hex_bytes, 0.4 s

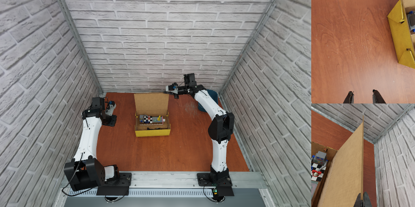R 69 618 602, -92 36 18, -4 -54 84, 2. L -266 698 418, 7 91 41, 99 1 -17, 22. Camera 901, 1 78 63, 100 -1 0

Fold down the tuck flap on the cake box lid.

7F37B87FE68080A4E8FFF800800800800800800C55
